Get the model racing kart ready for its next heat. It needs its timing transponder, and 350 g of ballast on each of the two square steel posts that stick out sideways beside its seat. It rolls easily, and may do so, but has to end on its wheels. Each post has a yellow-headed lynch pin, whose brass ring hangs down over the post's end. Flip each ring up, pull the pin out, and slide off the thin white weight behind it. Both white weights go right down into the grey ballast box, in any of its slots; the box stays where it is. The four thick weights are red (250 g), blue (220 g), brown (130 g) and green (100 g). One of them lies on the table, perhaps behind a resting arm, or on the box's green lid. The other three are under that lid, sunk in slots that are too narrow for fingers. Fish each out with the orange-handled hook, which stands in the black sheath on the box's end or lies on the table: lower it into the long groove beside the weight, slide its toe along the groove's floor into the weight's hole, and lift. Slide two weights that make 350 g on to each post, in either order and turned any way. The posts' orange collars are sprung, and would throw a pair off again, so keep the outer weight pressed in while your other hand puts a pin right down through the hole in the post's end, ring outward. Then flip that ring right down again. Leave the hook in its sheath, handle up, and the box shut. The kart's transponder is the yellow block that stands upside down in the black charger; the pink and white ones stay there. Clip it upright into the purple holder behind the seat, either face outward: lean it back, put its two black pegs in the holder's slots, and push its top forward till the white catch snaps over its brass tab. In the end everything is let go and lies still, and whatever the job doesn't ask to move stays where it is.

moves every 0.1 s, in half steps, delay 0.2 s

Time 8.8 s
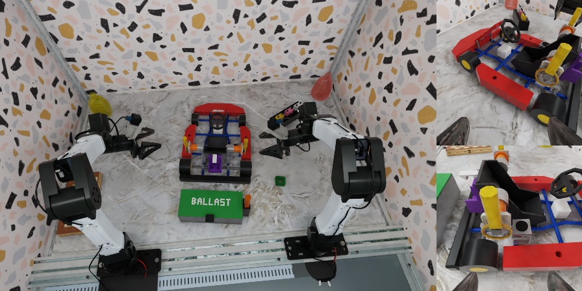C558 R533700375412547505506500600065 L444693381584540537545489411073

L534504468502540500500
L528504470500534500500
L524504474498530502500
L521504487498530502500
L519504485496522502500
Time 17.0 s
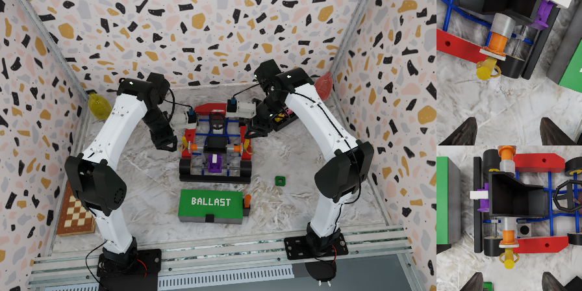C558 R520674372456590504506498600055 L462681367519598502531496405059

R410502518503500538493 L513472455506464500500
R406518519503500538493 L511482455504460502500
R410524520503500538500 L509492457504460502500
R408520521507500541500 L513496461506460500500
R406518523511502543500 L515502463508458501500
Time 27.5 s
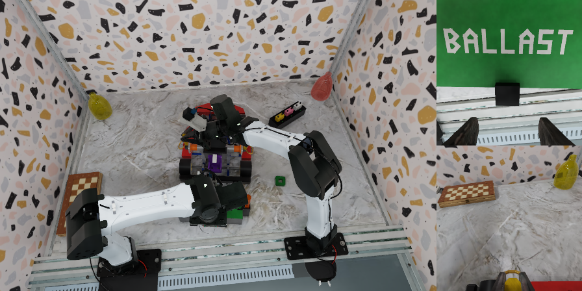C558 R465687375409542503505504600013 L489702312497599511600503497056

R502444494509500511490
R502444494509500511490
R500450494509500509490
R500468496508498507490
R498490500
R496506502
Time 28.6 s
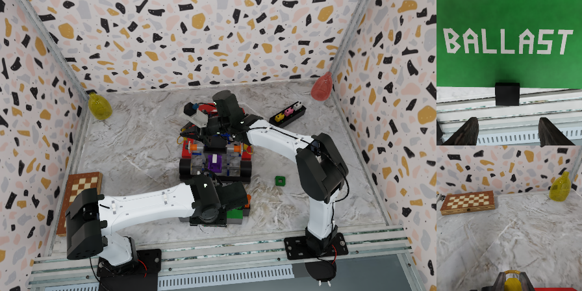C558 R466678374407537505505500600014 L489702312497599511600503497056

R498510500
R498510500
R498510500
R498508502
R498504500
R500502500
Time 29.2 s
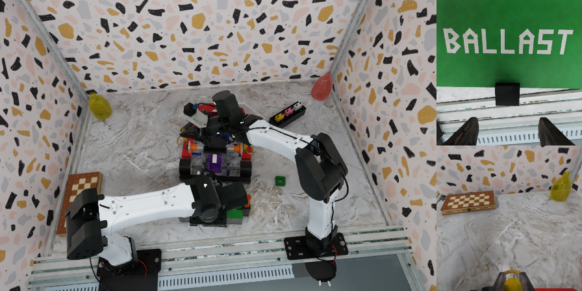C558 R465679374407537504505500600014 L489702312497599511600503497056

hold
hold
R500488496498500498508 L500510502500500500495
R502480494498498498500 L502522504500500498495
R525470508 L502532504500502498495
R553468522498498496500 L500542502500502500495
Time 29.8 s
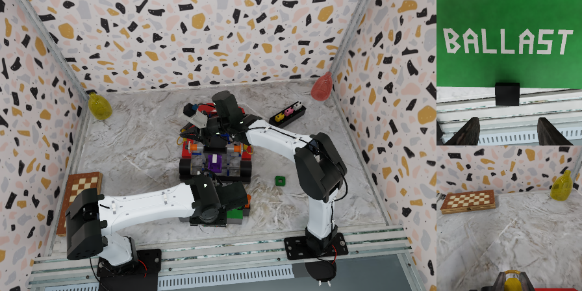C558 R465679374407538504504500600014 L489702312497599511600503497053

R557474520496498494500 L500534502500502500495
R572480531498500494500 L502530504
R580482530 L504528502
R584486528498496494500 L500530502
R590490531498498494500 L500528502
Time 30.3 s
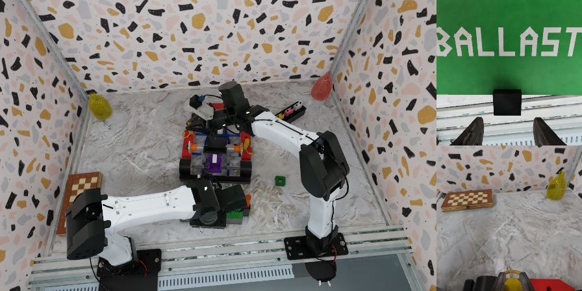C558 R470675379408539503503499600014 L489706312498599511600503496047

R588492529500496494500 L498528502
R585506522498494494500 L498526502
R583520520496494494500 L498524502
R583532520494494494500 L498520502
R579546520492494493500 L498518502
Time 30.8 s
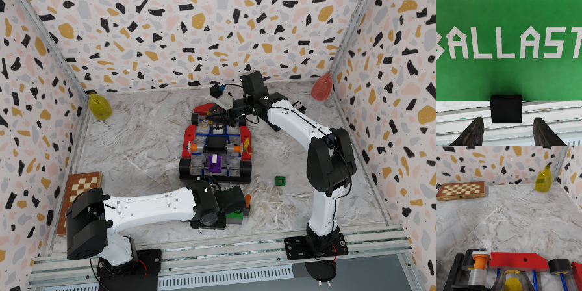C558 R486674388409541505504497600014 L489709312499599511600502496047

R577556518490494493500 L496518500498500504495
R575558514490494495500 L496518500498500504495
R572556509490494497500 L496516500498500504495
R570558505490496499500 L498512502500500502495
R568562501490498501500 L498506502500500502495
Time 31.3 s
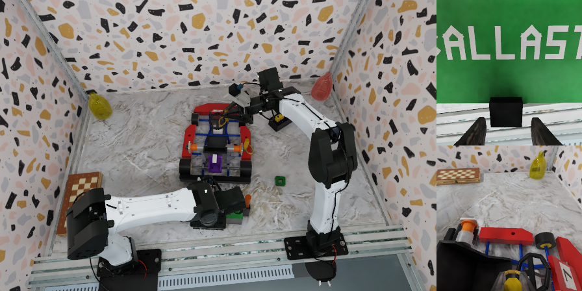C558 R501680395410544504503496600014 L489710312499599511600502495043

R560560496490498503500 L500502502500498500495
R555568488486498505500 L500500502500498500495
R549576482484498505500 L500500502500498500495
R540566479484500505500 L500498502500498500495
R530550478486500505500 L500498502500498500495
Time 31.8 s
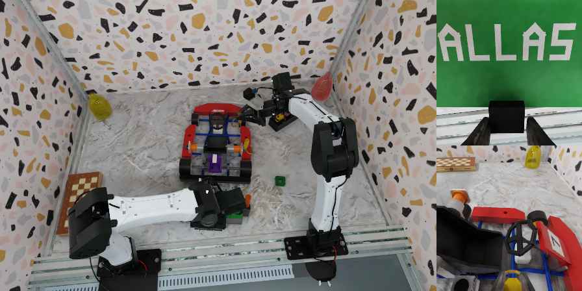C558 R514691400410544505503495600014 L489711312498599511600503495033

R517528481488500505500 L500498502500498500495
R511516483490498505500 L500498502500500500495
R509514483488498505500 L496488502500500502495
R509516483488500503500 L492476501500502504495
R509516485486500503500 L493448512500502504495
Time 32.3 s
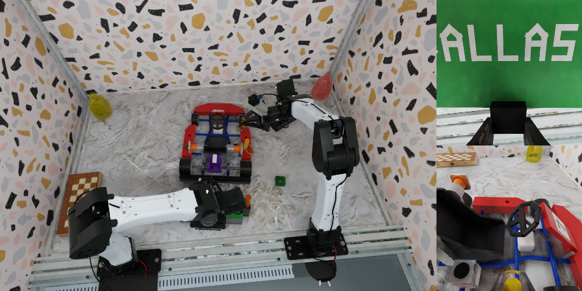C558 R518697399410543504503497600014 L489711312497599511600503495028

R509516485486500503500 L494422522500502504508
R509514485486500501500 L494430522
R505512486488500501500 L498430534504504502500
R503508488492500499500 L497434544504504502500
R500502494 L501438544506504500500
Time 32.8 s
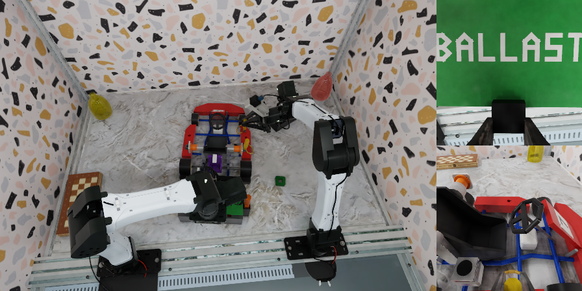C558 R519698399409542503503499600014 L489704314497600508600504496028

L500440556508504501500
L501446566508504501500
L503454562508502501500
L505462575508502501500
L506470583510502501500
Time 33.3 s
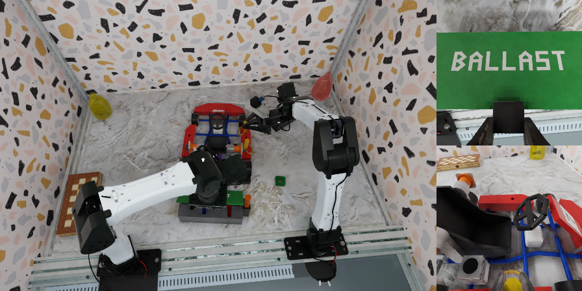C558 R519699397409542501503503600014 L489693322497600506600503495028

L506476579510502501500
L508488587512502501500
L510498589510502501500
L508506585510502503500
L509514575508502503500
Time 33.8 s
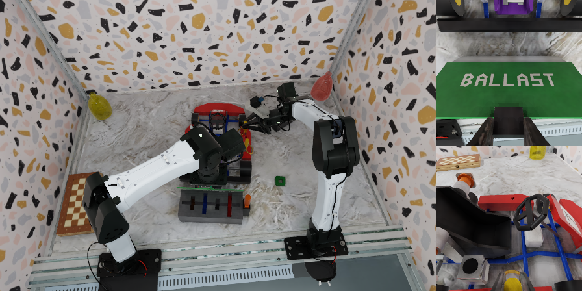C558 R519699397409542501503503600014 L490687335498600506600502496028

L508518553506502502500
L507518543506502502500
L506516529
L507516521
L505514514
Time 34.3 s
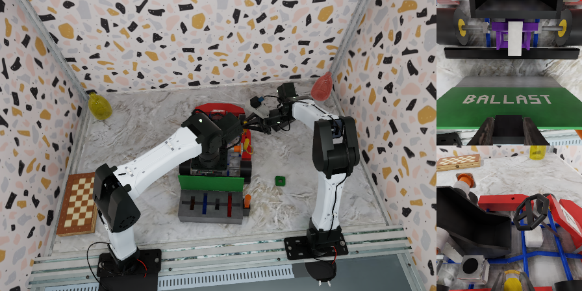C558 R519699397409542501503503600014 L490687345499600508600502496028

L505514512
L505514510
L505514510
L506512506500502504523
L506512506500502504523
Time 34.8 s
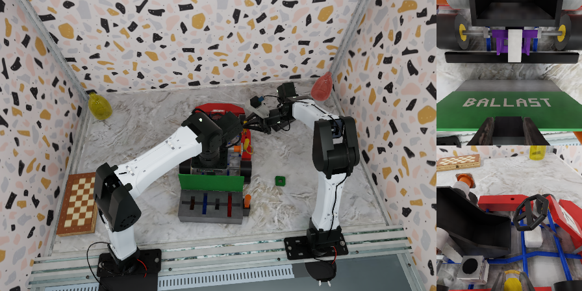C558 R519699397409542502503503600014 L490688347498599510600502496028

L504504504500502502513
L500486502
L498480500506500496500
L498480500504500496500
L496468496504502498500
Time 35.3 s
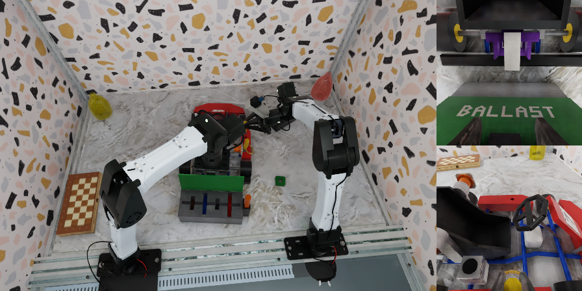C558 R519699397409542502503503600014 L491692347495600508600505495050

L494456494502506498500
L488438503502518498500
L475430508500528500500
L463440515498540502500
L457458519494546504500
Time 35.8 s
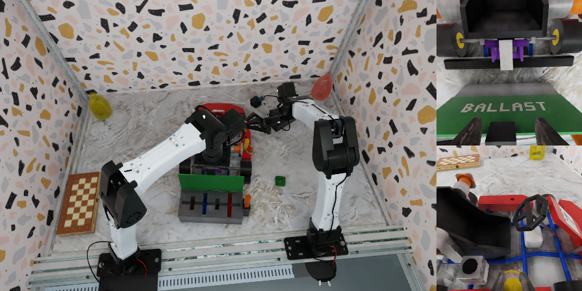C558 R519699397409542502503503600014 L492685349499599512600502491050

L457480515492554505500
L465488513490558503500
L471498514490560501500
L477502518492560499500
L481512519492562499500
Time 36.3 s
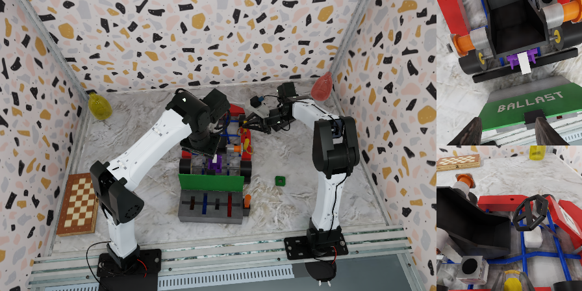C558 R519699397409542502503503600014 L485676356501599513594504465050

L483516519492562497500
L486524521492562497500
L490530523492562495500
L494538526492562495500
L496548526492562495500
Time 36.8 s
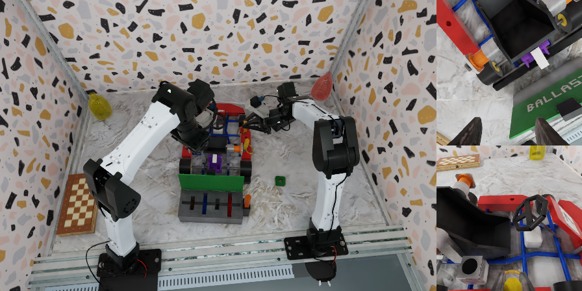C558 R519699397409542502503503600014 L479676361503599512577505436050

L496556526490560495500
L496558526490560495500
L498556526490560495505
L500556524490562493505
L500554522490560493500
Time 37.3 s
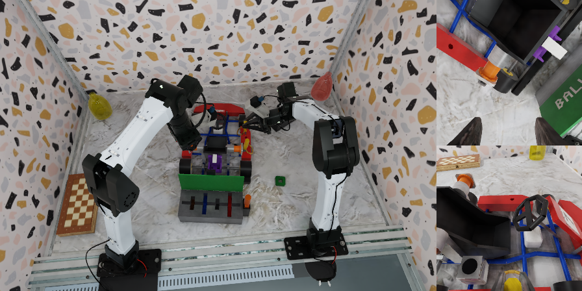C558 R519699397409542502503503600014 L475680367507599509551505414051

L501550520490558493500
L505540512490544493500
L507534511493538491500
L511526513493534489500
L509522515493532489500
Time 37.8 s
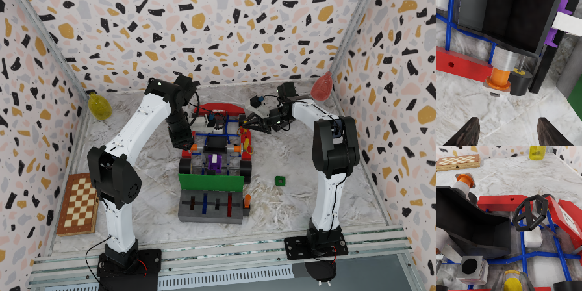C558 R519699397409542502503503600014 L472687371508600505522503402054

L511522511493524491500
L510524507491524491500
L510522505491524491500
L510520505491520491500
L508520503489514491500
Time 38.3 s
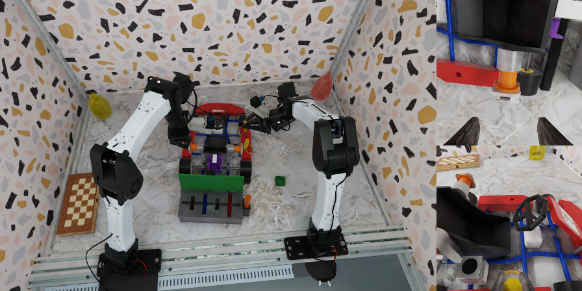C558 R519699397409542502503503600014 L472688374509599505507504400054

L508520497487512491500
L510518495487508491500
L511518491486506493500
L513518489486502493500
L513518489486502493500
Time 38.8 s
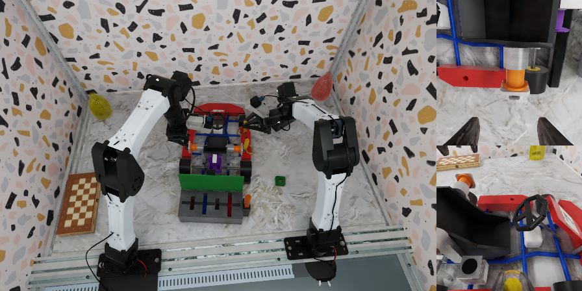C558 R519699397409542502503503600014 L471688376510599505497506400054

L513520489486500493500
L511516491488500493500
L507510492492500495500
L504502494
hold
